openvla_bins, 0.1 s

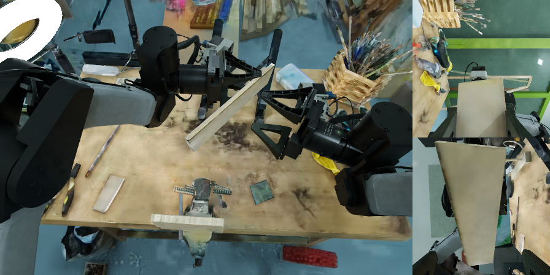R 102 -43 487, -89 -40 23, -3 54 84, 91. L 91 -106 522, 100 6 -1, 2 -50 -87, 50. Camera 570, 2 -50 -87

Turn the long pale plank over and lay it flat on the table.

128 128 128 128 128 128 254 128 128 128 128 128 128 109
